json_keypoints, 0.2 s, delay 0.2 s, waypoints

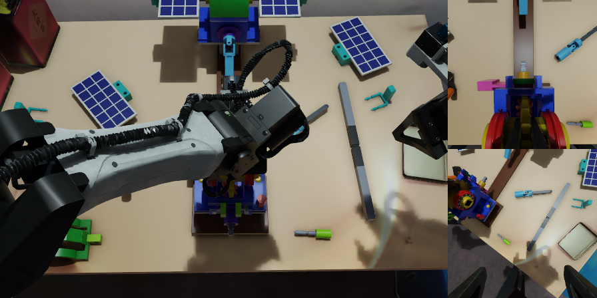R 301 -280 308, 29 37 -88, 57 -81 -16, 82. L 313 -16 183, 43 1 -90, 0 -100 -1, 10. Camera 12 -7 856, 41 0 -91, -1 -100 -1
{"right": {"points": [266.2, -325.1, 414.1, 271.9, -239.2, 316.3, 329.6, -321.3, 300.3]}, "left": {"points": [261.6, -16.9, 291.5, 312.8, -30.8, 182.8, 312.8, -0.8, 183.1]}}

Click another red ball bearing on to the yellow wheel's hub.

{"right": {"points": [266.3, -324.0, 414.5, 271.3, -238.7, 316.0, 329.4, -320.9, 300.5]}, "left": {"points": [260.9, -16.8, 287.4, 311.9, -25.7, 178.7, 312.0, -5.7, 179.0]}}
